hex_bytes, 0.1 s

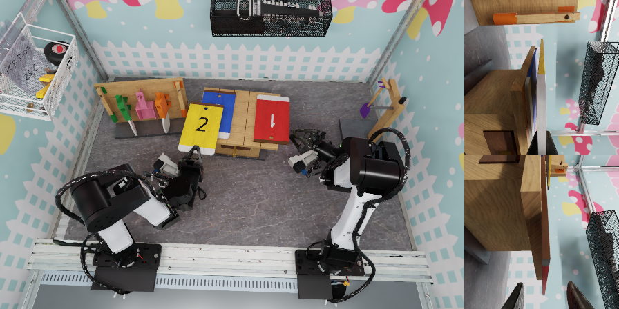R 206 790 514, -81 0 59, 0 -100 0, 38. L -114 772 446, 14 1 99, 1 -100 1, 4. Camera 922, 0 87 48, 100 0 0

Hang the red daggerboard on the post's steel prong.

80480E8257FA8137F49A2800800800800800800FFF
